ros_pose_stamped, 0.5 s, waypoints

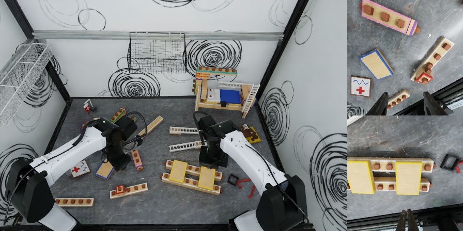R 222 -208 154, 2 0 -100, -24 -97 -1, 0. L 241 156 142, 3 6 -100, -74 -67 -6, 48. Camera -131 -49 897, 64 -2 -77, -1 -100 1
right_pose: {position: {x: 0.2221, y: -0.2078, z: 0.1538}, orientation: {x: -0.992, y: 0.123, z: -0.008, w: 0.002}}
right_gripper: {position: 0.0000}
left_pose: {position: {x: 0.2411, y: 0.1563, z: 0.1423}, orientation: {x: -0.914, y: 0.405, z: -0.001, w: 0.032}}
left_gripper: {position: 0.0478}

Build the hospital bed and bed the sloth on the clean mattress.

right_pose: {position: {x: 0.2172, y: -0.2097, z: 0.1537}, orientation: {x: -0.992, y: 0.123, z: 0.002, w: -0.004}}
left_pose: {position: {x: 0.1886, y: 0.1060, z: 0.0775}, orientation: {x: -0.786, y: 0.609, z: 0.084, w: 0.074}}
left_gripper: {position: 0.0467}
